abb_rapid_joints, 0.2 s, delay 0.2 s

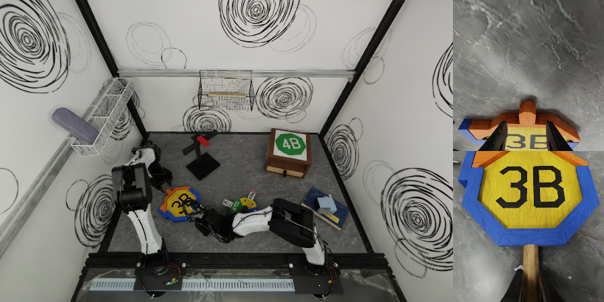R joints 73 119 65 7 15 15, 185 165 15, 44 56 -70, 78 -62 0, 16. L joints 10 116 83 -67 7 -40, 331 349 40, -13 -15 -98, 78 -62 -1, 44. Camera -137 52 894, 64 -1 -77, 0 -100 1
T_ROB_R: MoveAbsJ [72.9,118.6,65.0,6.9,15.0,15.5], vmax, fine, tool0;
T_ROB_R: g_MoveTo 15.9;
T_ROB_L: MoveAbsJ [9.9,115.5,83.2,-67.4,6.6,-40.4], vmax, fine, tool0;
T_ROB_L: g_MoveTo 44.0;

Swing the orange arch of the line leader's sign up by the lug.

T_ROB_R: g_MoveTo 0.0;
T_ROB_L: MoveAbsJ [10.3,118.2,81.8,-64.9,8.2,-39.1], vmax, fine, tool0;
T_ROB_L: g_MoveTo 45.0;
